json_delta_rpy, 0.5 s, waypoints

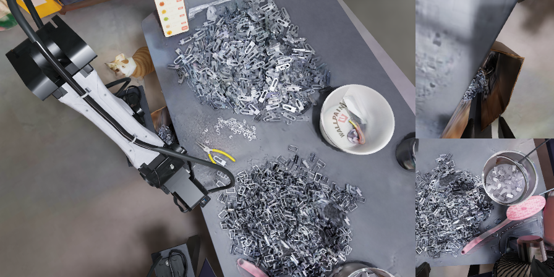R 279 -277 307, 44 1 -90, -1 -100 -2, 92. L 82 72 14, 0 1 -100, -86 -51 -1, 21. Camera 148 -6 750, 6 19 -98, 96 -30 0

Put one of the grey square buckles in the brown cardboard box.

{"right": {"position": {"x": 0.1, "y": 0.0, "z": 0.1}}, "left": {"position": {"x": 14.8, "y": -18.8, "z": 44.5}, "rotation": {"roll": -2.2, "pitch": -1.1, "yaw": 0.9}, "grip": 0.29}}
